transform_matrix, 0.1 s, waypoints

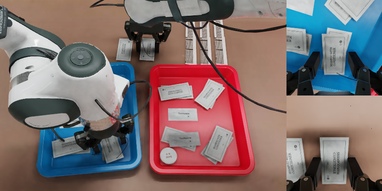R 589 -15 13, 0 0 -100, -8 -100 0, 46. L 256 91 16, 0 0 -100, 36 -93 0, 58. Camera -3 -5 702, 51 1 -86, 0 -100 -1
right matrix: 0.996 -0.085 0.003 0.589 -0.085 -0.996 -0.001 -0.015 0.003 0.000 -1.000 0.013; gripper: 0.046
left matrix: 0.934 0.357 0.003 0.256 0.357 -0.934 -0.001 0.091 0.003 0.002 -1.000 0.016; gripper: 0.058

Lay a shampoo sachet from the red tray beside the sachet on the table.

right matrix: 0.997 -0.081 -0.002 0.589 -0.081 -0.997 -0.006 -0.017 -0.002 0.006 -1.000 0.014; gripper: 0.036
left matrix: 0.938 0.346 0.000 0.255 0.346 -0.938 0.005 0.091 0.001 -0.005 -1.000 0.014; gripper: 0.057
